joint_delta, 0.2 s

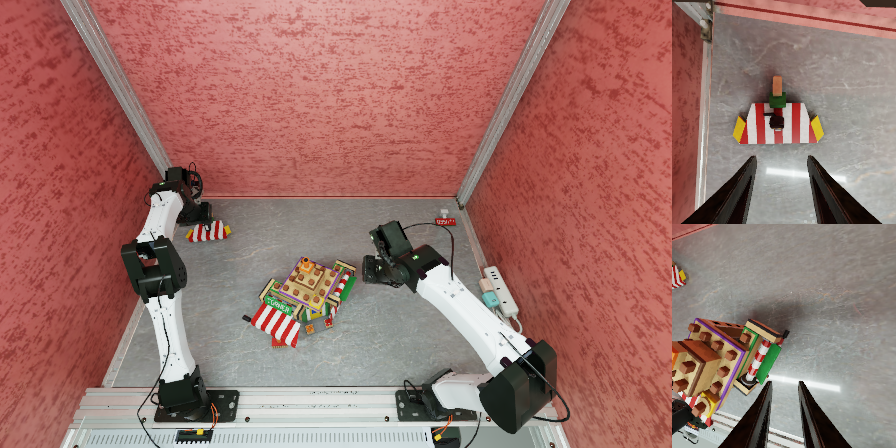R joints 29 76 70 -54 -1 30, 284 -142 190, 43 25 -87, 6 -97 -25, 27. L joints 12 138 131 -62 2 4, 541 414 95, 36 4 -93, 13 -99 0, 53. Camera -122 -36 893, 63 -1 -77, -1 -100 1

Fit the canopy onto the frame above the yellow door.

R500500500500500500501 L503519510530499498501
